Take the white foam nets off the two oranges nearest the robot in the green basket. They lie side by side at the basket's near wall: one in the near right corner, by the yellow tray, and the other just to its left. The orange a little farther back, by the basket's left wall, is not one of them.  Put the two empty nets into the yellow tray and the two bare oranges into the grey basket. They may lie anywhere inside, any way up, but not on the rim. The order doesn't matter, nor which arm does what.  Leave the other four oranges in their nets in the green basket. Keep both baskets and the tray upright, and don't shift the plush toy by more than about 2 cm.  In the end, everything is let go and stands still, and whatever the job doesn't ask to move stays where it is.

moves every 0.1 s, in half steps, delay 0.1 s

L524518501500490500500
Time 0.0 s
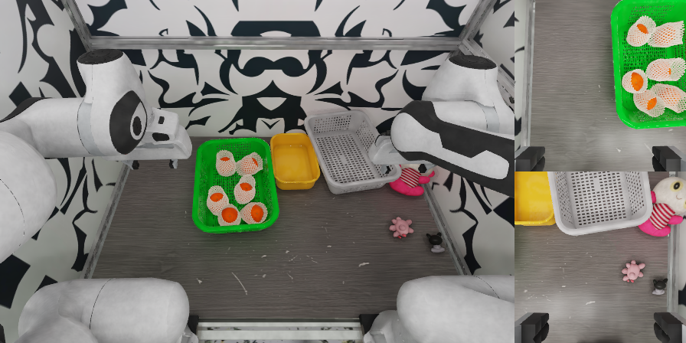C551 R591636358501600499600499501079e592552242 L437634360502600502600498502079e440551243

L548536502500482500500
L569554503500474500500
L585568504497472500500
L588574504496470498500
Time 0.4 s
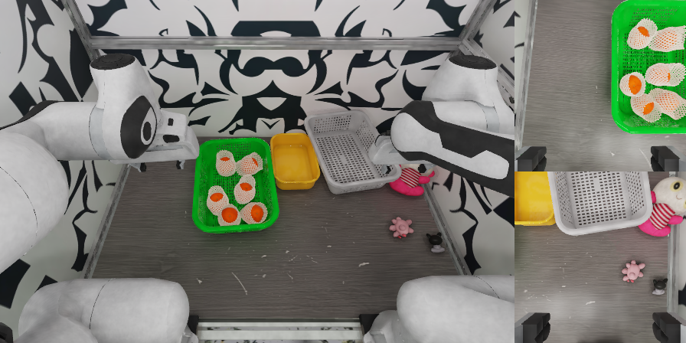C551 R591636358501600499600499501078e592552242 L442637360500600503599499510078e440551243

L587576507496468498500
L585576506497468497500
L585576506497468497500
L583574505497468497500
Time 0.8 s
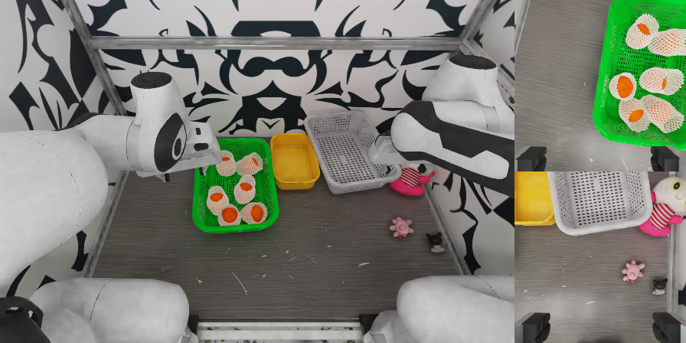C551 R591636358501600499600499501078e592552242 L455646361500600503597500525078e442549249

L583574505496468498500
L583572505495468497500
L586574505495468497500
L587572507496466495500
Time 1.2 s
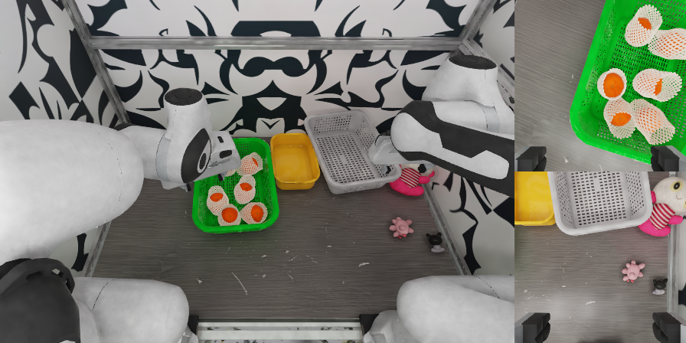C551 R591636358501600499600499501078e592552242 L466655361499600503592500539078e444547258

L589572508496466495500
L590570510496468495500
L590570510495468497500
L590572510493468495500
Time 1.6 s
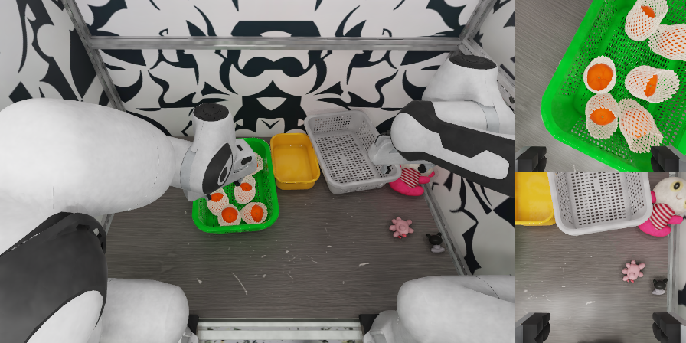C551 R591636358501600499600499501078e592552242 L478664361499600503584499554078e447545269

L584570512495468497500
L560554514496478498500
L550550514496480498500
L540542514497482500500
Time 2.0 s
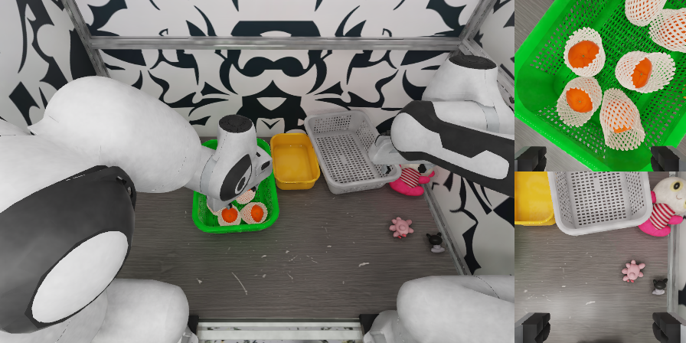C551 R591636358501600499600499501078e592552242 L489672361500600502576499565078e450545281

L537540514498484501500
L534536511498486501500
L532532508497488500500
L528530509497490500500
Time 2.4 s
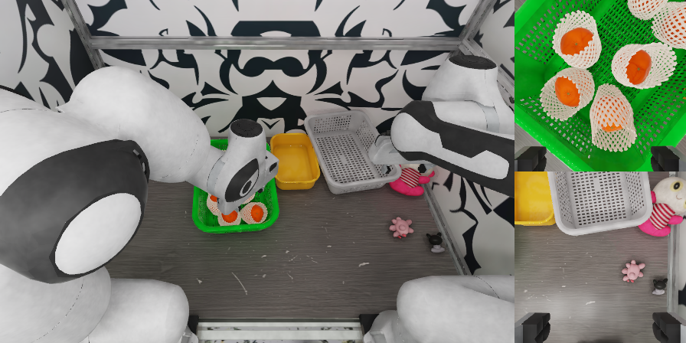C551 R591636358501600499600499501078e592552242 L494676362500600501571499571078e450546288

L522526508497492500500
L522524508499492498500
L521524507499492498500
L517520505
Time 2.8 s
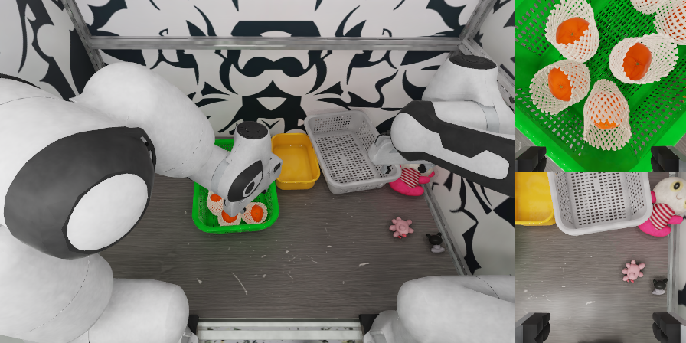C551 R591636358501600499600499501078e592552242 L497678363500600501568500574078e451547293

L514520504
L514518504
L512516503
L511514504
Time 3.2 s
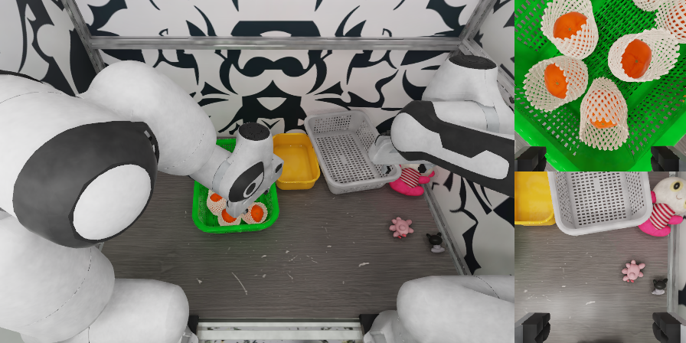C551 R591636358501600499600499501078e592552242 L499679363500600500567500575078e451547295

L510512502
L508512504
L507512502
L507512502
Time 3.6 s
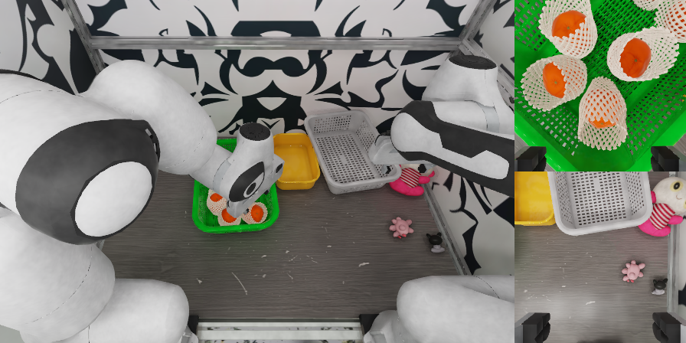C551 R591636358501600499600499501078e592552242 L499680363500600500566500575078e451548296

L507510502
L504508502
L501504502
hold
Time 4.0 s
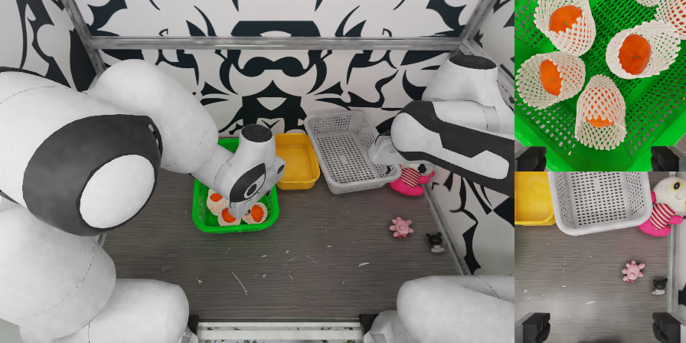C551 R591636358501600499600499501078e592552242 L500681363500600500566500575078e451548298

hold
L498496501
L497496500
L499498498
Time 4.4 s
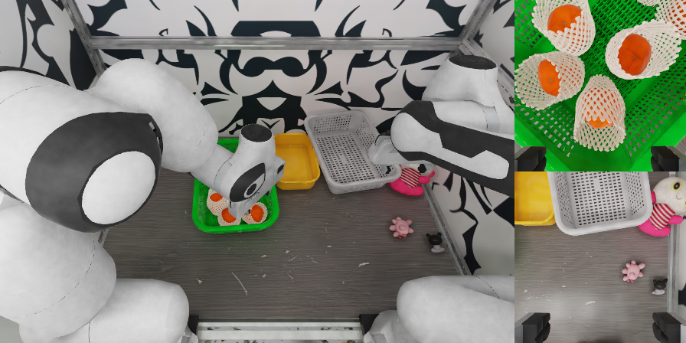C551 R591636358501600499600499501078e592552242 L500681363501600500566500575078e451548299

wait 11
L494524505501498502500
L493548511
L493552511
L498564510495498497500
L503566507495498497500
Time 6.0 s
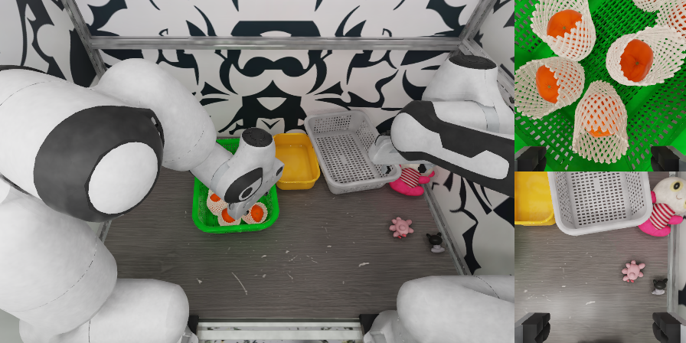C551 R591636358501600499600499501078e592552242 L498684364498600503566499575078e450549302

L506562508495498497500
L511554507
L513546507
L513540507
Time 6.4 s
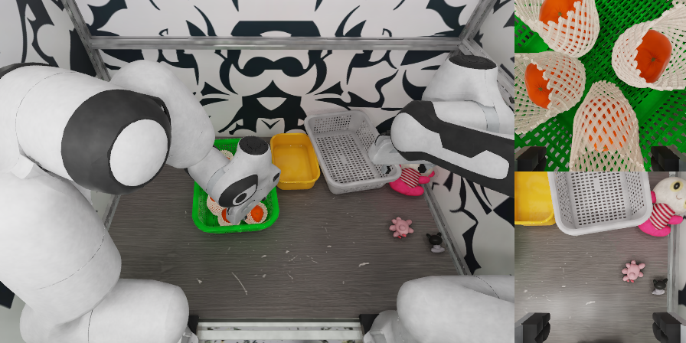C551 R591636358501600499600499501078e592552242 L497692364499600501565500576078e450552309

L512536508
L510534510
L510530510
L509528508
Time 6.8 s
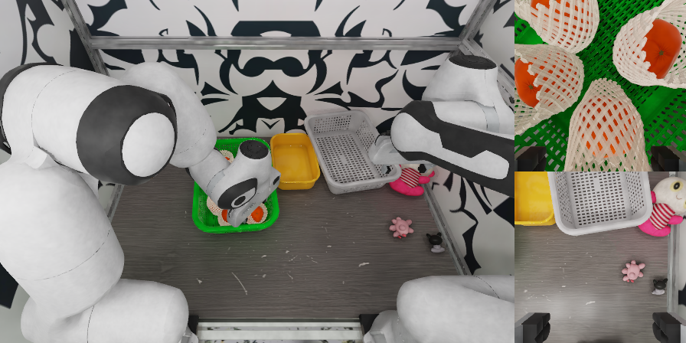C551 R591636358501600499600499501078e592552242 L497695364499600501565500576078e451554312

L509528508
L509526508
L509522508
L508518509
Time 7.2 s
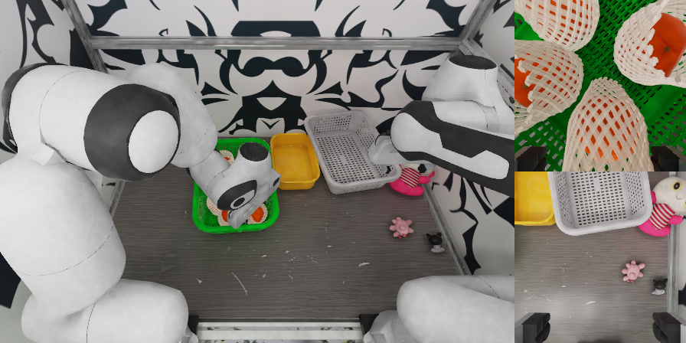C551 R591636358501600499600499501078e592552242 L498697364499600501565500576078e451555314

L508516509
L508516509
L508516509
L506514508
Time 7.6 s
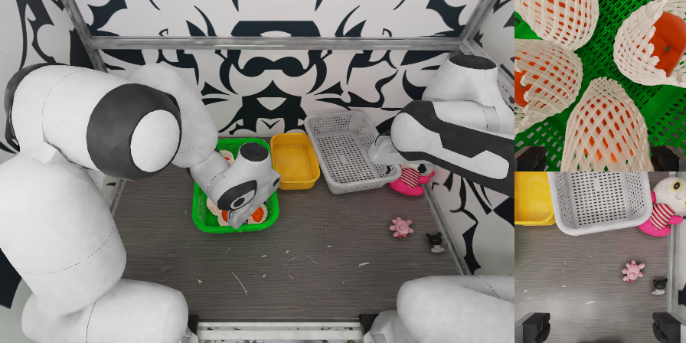C551 R591636358501600499600499501078e592552242 L498697364499600501565500576078e451555315

L507512505
L504506502
hold
hold
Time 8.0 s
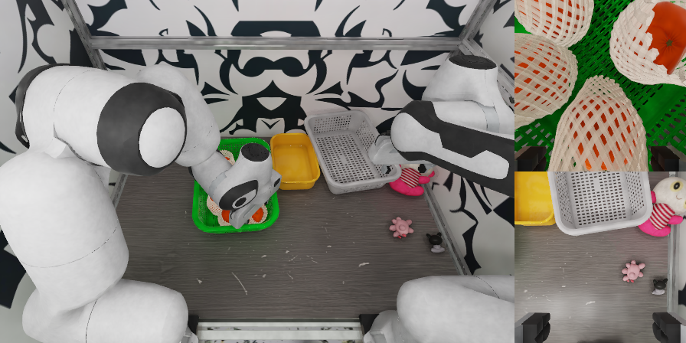C551 R591636358501600499600499501078e592552242 L499699365500600500565500576078e452557317

L497496500
L497496500
L497496500
L497496500
L497496500
L499496498
L499496498
L499496498
L499496498
L499496498
L499496498
L499496498
L499496498
L499496498
L497498497
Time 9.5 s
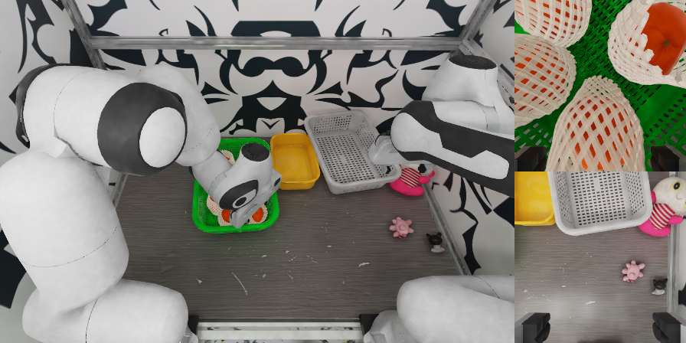C551 R591636358501600499600499501078e592552242 L499699365500600500565500576078e452557317

L497500497
L496500495
L497500497
L499500498500500500467
L499500498500500500467
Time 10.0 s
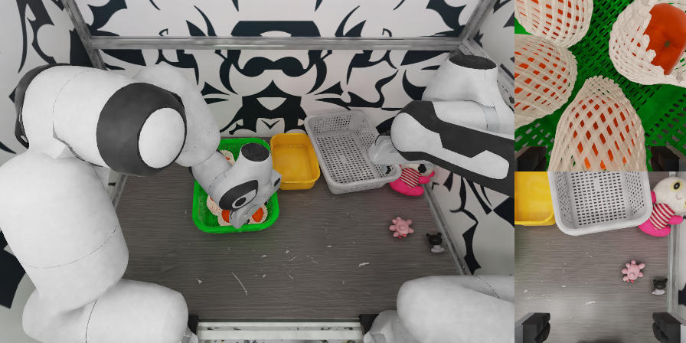C551 R591636358501600499600499501078e592552242 L499699365500600500565500576072e452556317

L500500500500500500480
L500500500500500500482
L500500500500500500482
L500500500500500500482
L502488496
L505478493
L508468491
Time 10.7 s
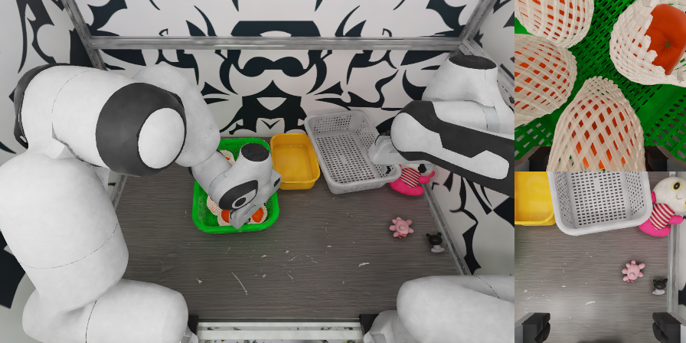C551 R591636358501600499600499501078e592552242 L499698365500600501565500576064e452556316

L510460490
L510456490
L507454492
L501446494
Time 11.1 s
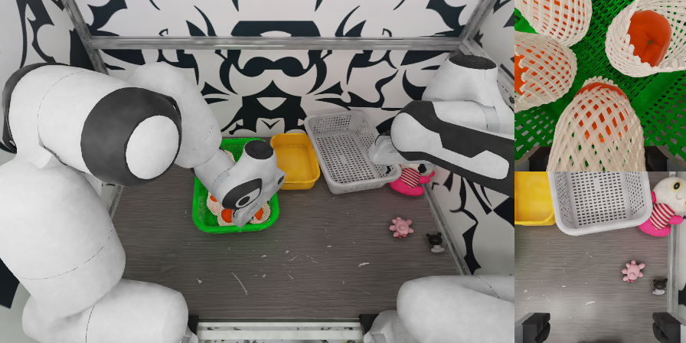C551 R591636358501600499600499501078e592552242 L501693364500600502565499576064e452553311

L497438497
L493406498
L492380496
L493358501
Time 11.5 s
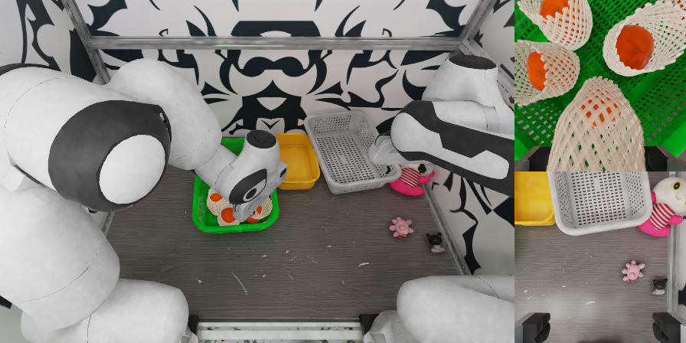C551 R591636358501600499600499501078e592552242 L502684364500600500564500577064e451550301

L497348505
L512384531497504497490
L529426556494504492490
L542468571487504487490
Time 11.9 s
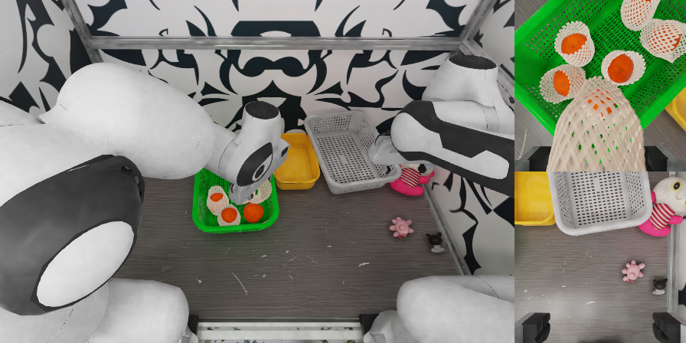C551 R591636358501600499600499501078e592552242 L501663366498600503564499576064e451545284

L550500585482502484490
L553518598481502482490
L557528606479504483490
L556532609480504485490
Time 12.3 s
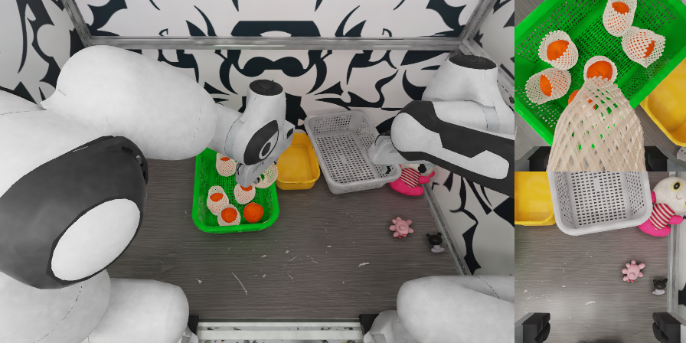C551 R591636358501600499600499501078e592552242 L506658375502600502564497577064e450546289

L556530611482506487490
L556526611482506487490
L555524610483506488490
L555522610484506487490
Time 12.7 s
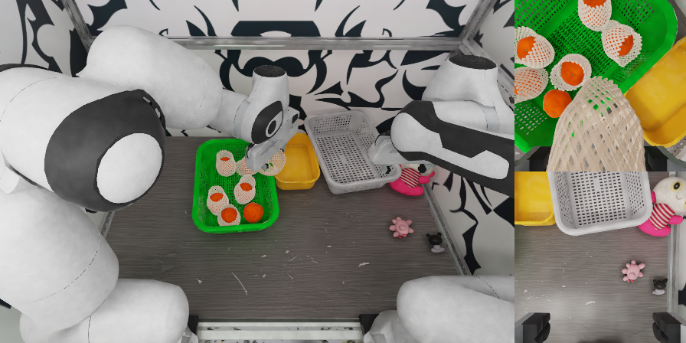C551 R591636358501600499600499501078e592552242 L513660389507600496564498577064e450551305

L554524608484504487490
L555524607486506488490
L556526609486506488490
L558526607486506488490
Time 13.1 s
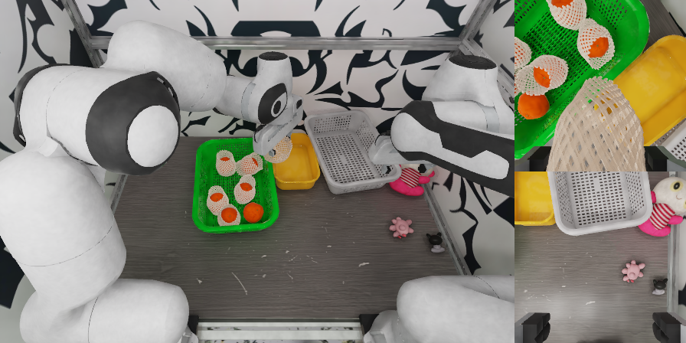C551 R591636358501600499600499501078e592552242 L519660402512599492563499577064e451557319

L556526609487506487490
L555528610487506487490
L552528610487506487490
L551542608487506487490
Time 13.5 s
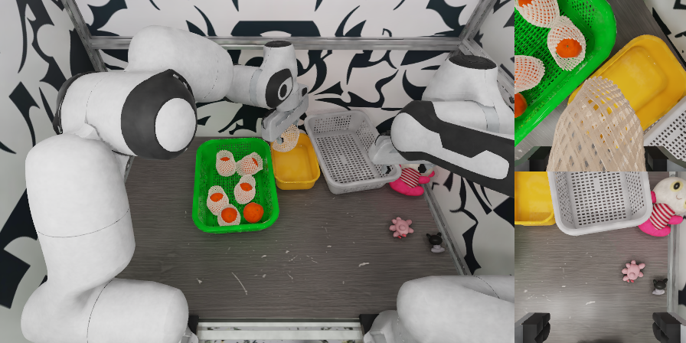C551 R591636358501600499600499501078e592552242 L525661415516598488563499578064e453567330

L550554606487506487490
L549562602487506487490
L539584584488506489490
L531602567492506491490
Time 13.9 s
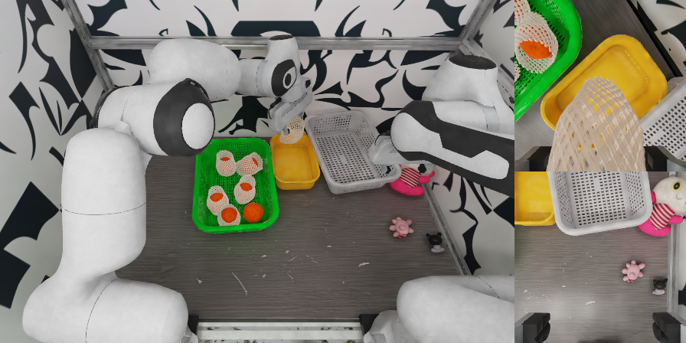C551 R591636358501600499600499501078e592552242 L531664428521596483563500578064e457579340

L521612552495506494490
L514616537496506495490
L510608528499506496490
L508598522501506494490
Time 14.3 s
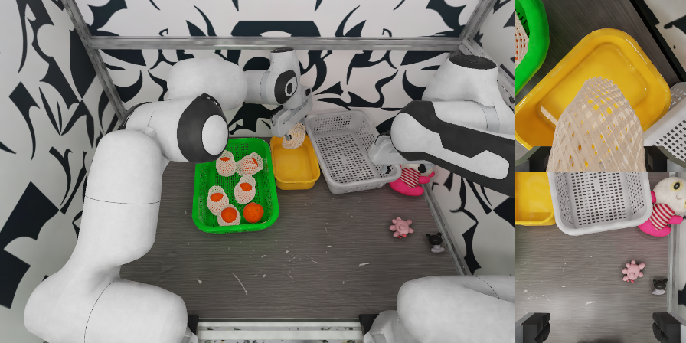C551 R591636358501600499600499501078e592552242 L534678433521596480564502577064e461591347

L505584519501504494490
L504562517501504494490
L502552519501504494490
L502548519502504496490
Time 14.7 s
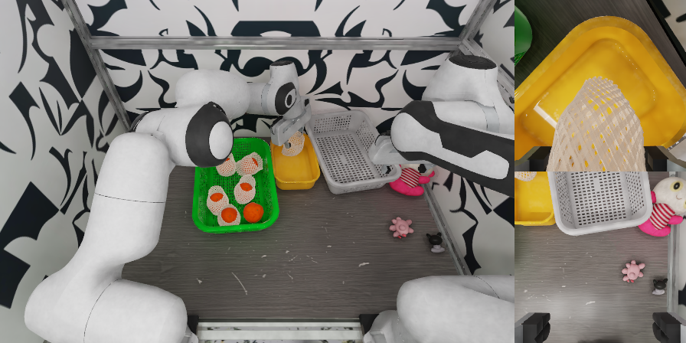C551 R591636358501600499600499501078e592552242 L535688433522595480564502577064e462597349

L501548517502504496490
L503548516502504496490
L504548515501504494490
L504546515501504494490
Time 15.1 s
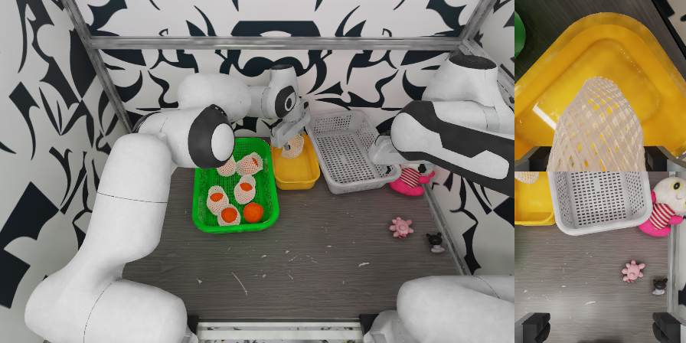C551 R591636358501600499600499501078e592552242 L535691434522596480564502577064e463599349

L503546516501504494490
L503546516502504496490
L503540516502504496490
L501534514502504496490
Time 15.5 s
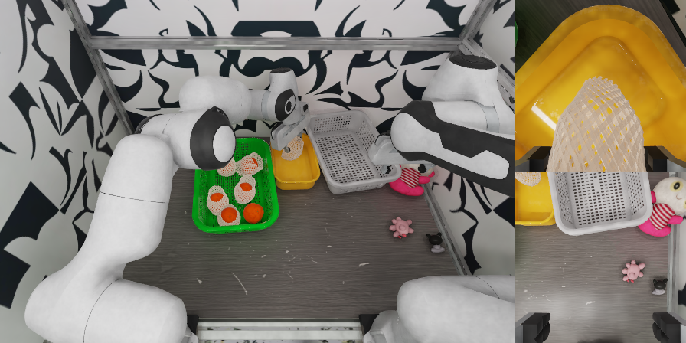C551 R591636358501600499600499501078e592552242 L535694434522596480564502577064e463601350

L501528514502504496490
L501526514501504494490
L501526514501504494490
L501526514501504494490
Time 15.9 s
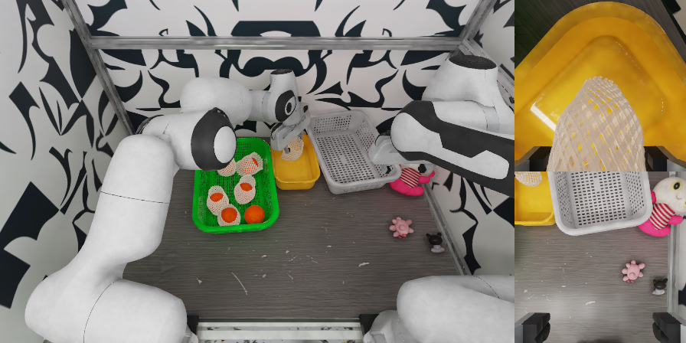C551 R591636358501600499600499501078e592552242 L535695434522596480564501577064e463602350

L500524513499504496515
L500518510500502497515
L502510506500502497514
hold
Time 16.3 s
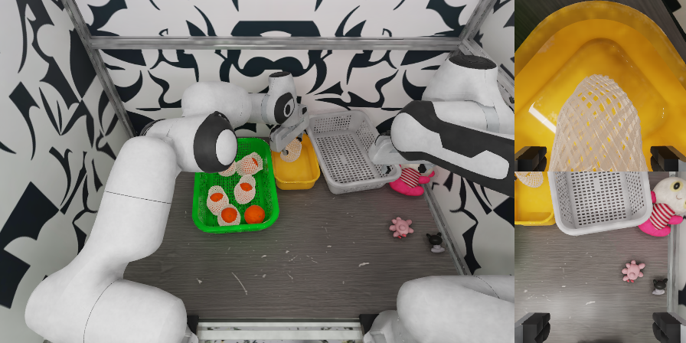C551 R591636358501600499600499501078e592552242 L535698435523595480565500576077e464605351

L503494497
L505492496
L503492495
L501494494
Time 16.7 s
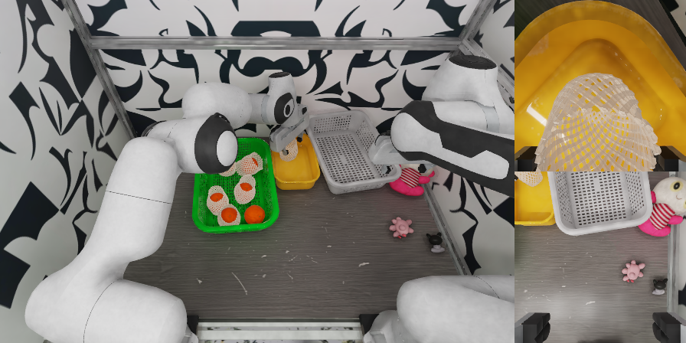C551 R591636358501600499600499501078e592552242 L535698436524595480566499576077e464606351

L496496495
L496496495
L495496497
L495496497
L495496497
L496498495
L496498495
L496500495
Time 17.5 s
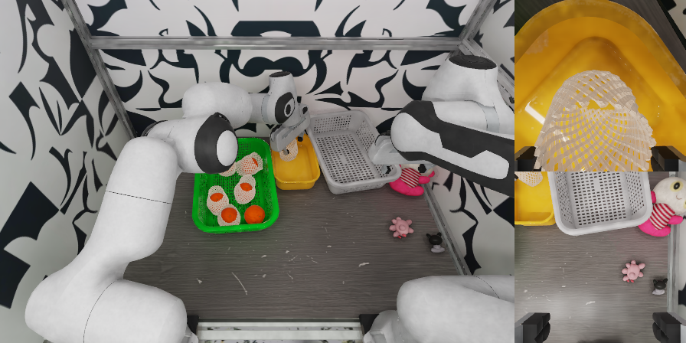C551 R591636358501600499600499501078e592552242 L536698436524595480566499575077e464605351

L495500497
L496500498
hold
hold
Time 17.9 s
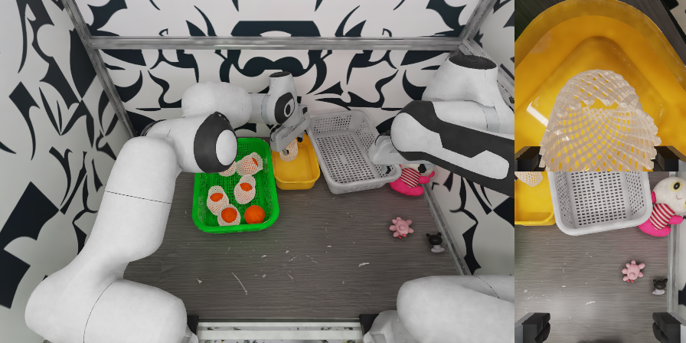C551 R591636358501600499600499501078e592552242 L535698435523595480566500575077e464605351

hold
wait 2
L500456500
L500412500
L490378485500500500500
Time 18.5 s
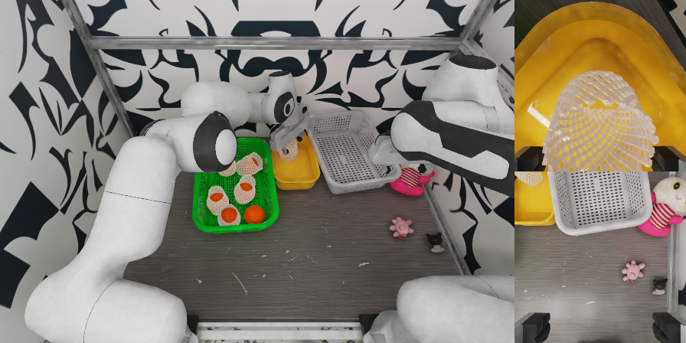C551 R591636358501600499600499501078e592552242 L535696436523595481566499575077e463603350

L479360468500502503500
L464396439500508503500
L450440419500512503500
L443478407501516502500
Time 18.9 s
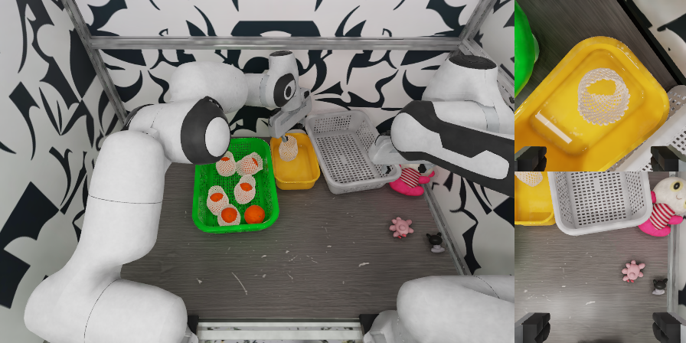C551 R591636358501600499600499501078e592552242 L532678434520596483568499573077e461591346

L442502405503518500500
L442508405506518501500
L445506406507518499500
L446500407507518499500
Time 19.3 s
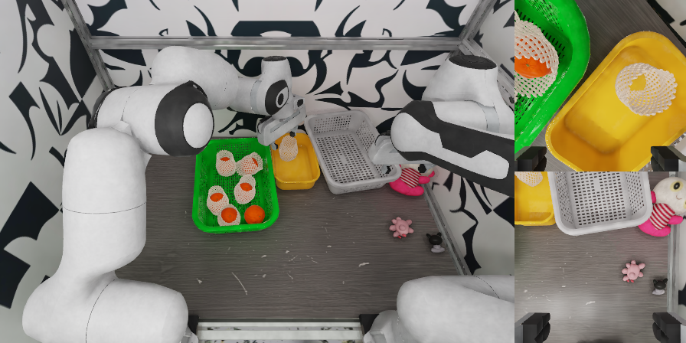C551 R591636358501600499600499501078e592552242 L523678421516597483574500568077e455577339

L446496410508518501500
L445494413508518501500
L447494415510520500500
L447494415510520500500
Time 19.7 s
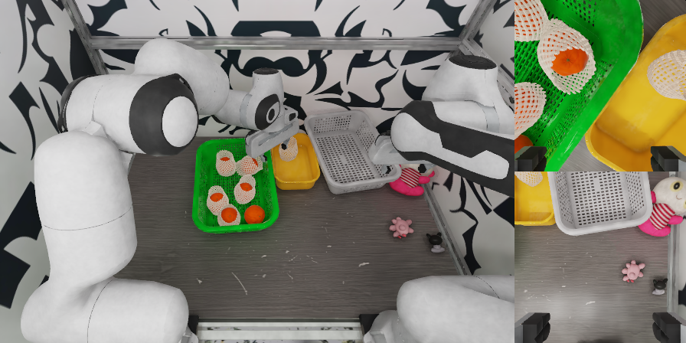C551 R591636358501600499600499501078e592552242 L514679409512598485579500561077e452567331

L448494416510520500500
L448492419511520501500
L449492420511520501500
L450490422511518501500
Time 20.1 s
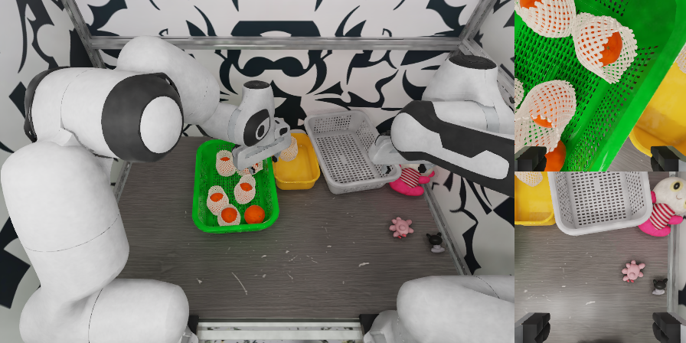C551 R591636358501600499600499501078e592552242 L505680396508599487585500553077e449559322

L450490422511518501500
L450490422510520500500
L451490424510520500500
L451490424512520498500
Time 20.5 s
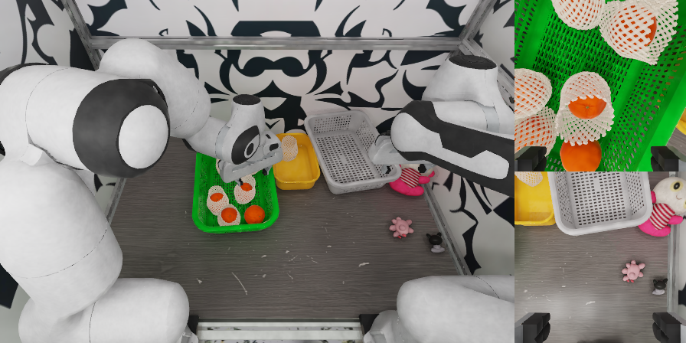C551 R591636358501600499600499501078e592552242 L495681384504599490589501545077e448553312

L453490425513518500500
L455488428513518500500
L471486451510514500500
L477486459509512498500
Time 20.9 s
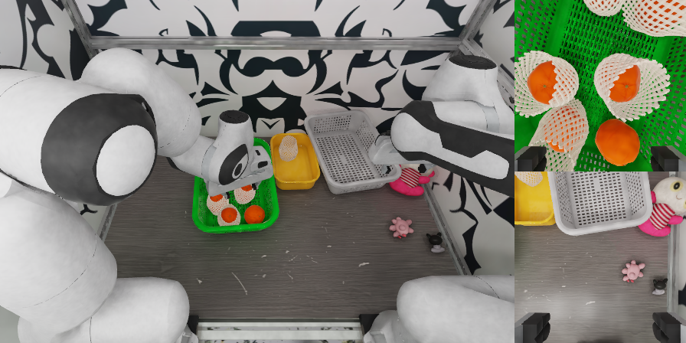C551 R591636358501600499600499501078e592552242 L487682372501600494593501537077e448549302

L481486467509512498500
L483488470509512498500
L487488474509510498500
L492488481507508497500
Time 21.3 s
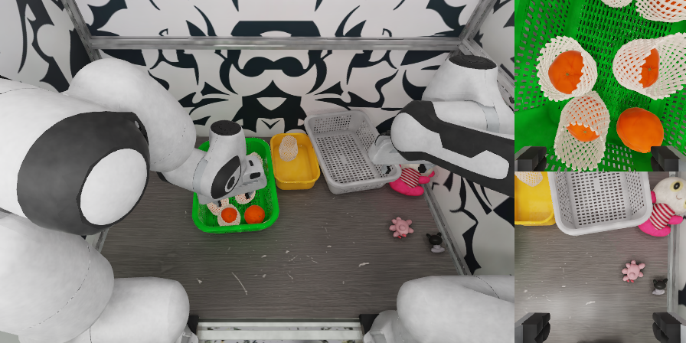C551 R591636358501600499600499501078e592552242 L481682365500600496595501532077e448547295

L497486487506508498500
L501486492506508498500
L505486496506508498500
L507488497506506495500
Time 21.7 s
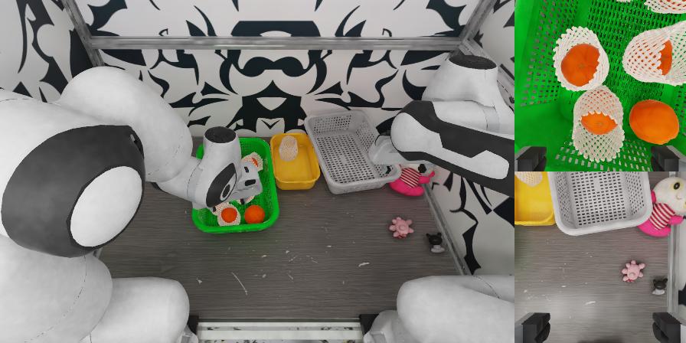C551 R591636358501600499600499501078e592552242 L478682360498600497595502530077e448546290

L507488497506506495500
L507488497506506495500
L511488501505506496500
L515486506505504496500
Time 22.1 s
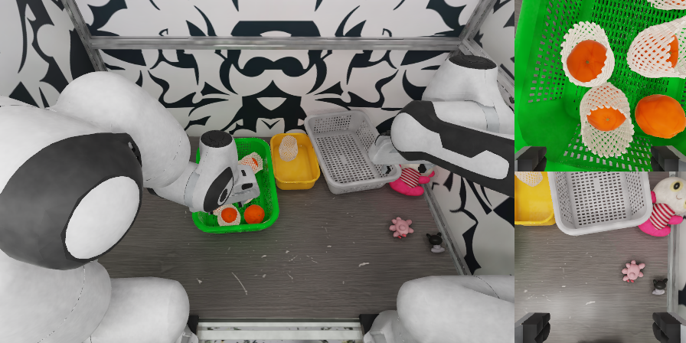C551 R591636358501600499600499501078e592552242 L476683358498600498596502528077e448546288

L519486511505504496500
L522486511505504496500
L522488511505504496500
L522488511505504496500
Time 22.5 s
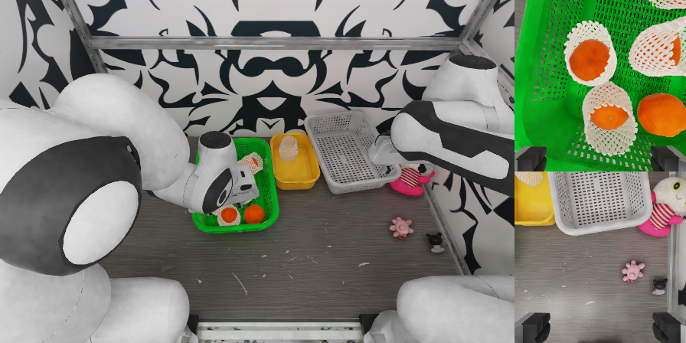C551 R591636358501600499600499501078e592552242 L476682358498600499596502528077e448546287

L519488511503502495500
L515490509
L509494508
L507498505
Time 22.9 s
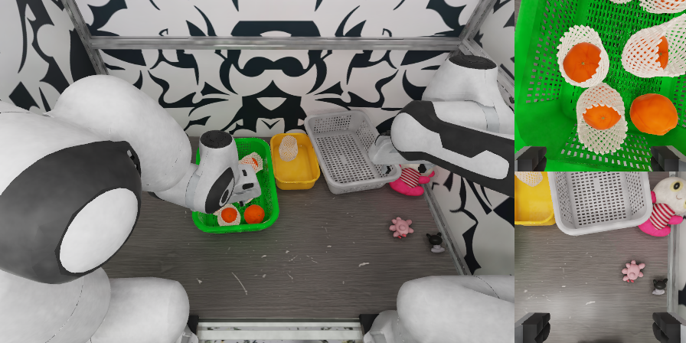C551 R591636358501600499600499501078e592552242 L478681359500600501596500527077e449545286

L504500502
hold
hold
hold
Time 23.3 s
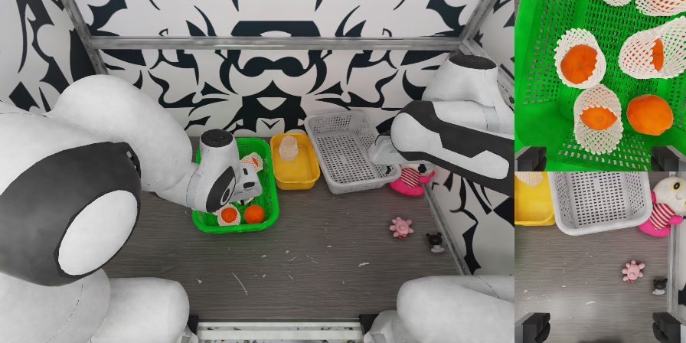C551 R591636358501600499600499501078e592552242 L478680359500600501596499527077e449545286

hold
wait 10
L499530508498502501500
L498552514
L497554515
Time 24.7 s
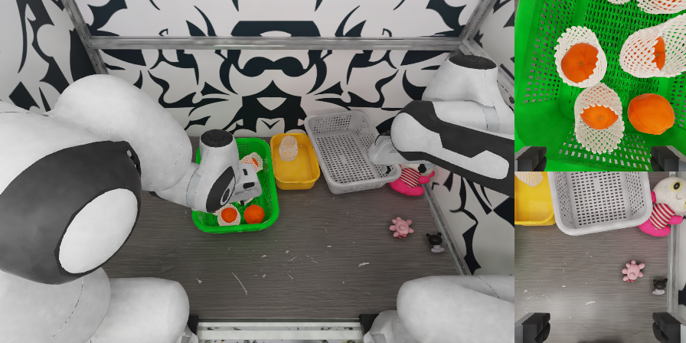C551 R591636358501600499600499501078e592552242 L478681359500600500597500526077e449546287

L497562518
L498560517
L498554517
L500546513
